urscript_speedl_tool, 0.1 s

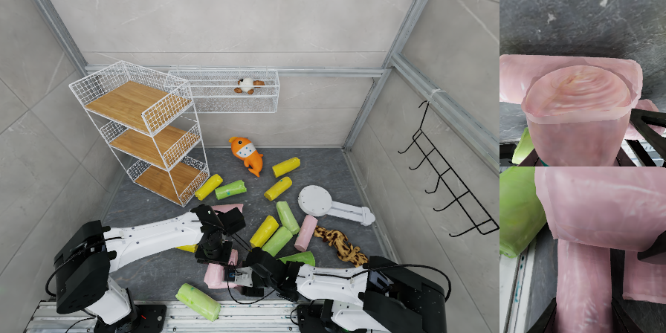R -37 766 153, -68 73 10, 1 -12 99, 43. L -105 723 195, 1 99 -13, 99 -3 -16, 45. Camera 801, 0 77 64, 100 0 0

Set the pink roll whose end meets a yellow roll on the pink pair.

speedl(in_tool([0.000, 0.000, 0.000, 0.00, 0.00, 0.00]), a=5) # right
rq_move(147) # right
speedl(in_tool([0.002, -0.002, 0.004, 0.03, -0.02, -0.01]), a=5) # left
rq_move(138) # left
